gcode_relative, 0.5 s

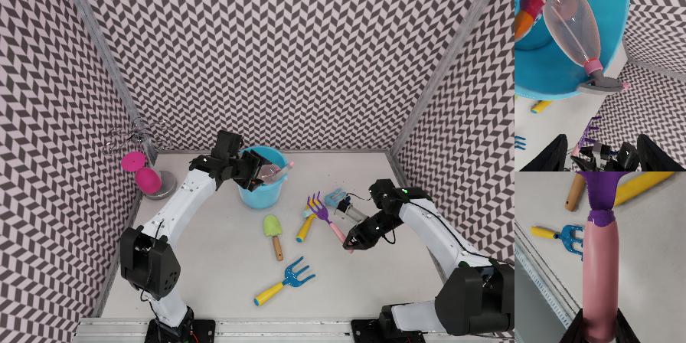R 215 -204 145, -9 50 -86, 62 -65 -44, 27. L 407 53 267, 42 -67 -61, 50 -39 77, 65. Camera -106 69 884, 64 1 -77, 0 -100 -1

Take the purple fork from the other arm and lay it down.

T1 G91 G1 X-0.8 Y44.1 Z38.3 A12.9 B4.0 C-3.0 S0.0
T2 G91 G1 X-34.7 Y-0.1 Z10.7 A-5.0 B-8.9 C-9.1 S65.4
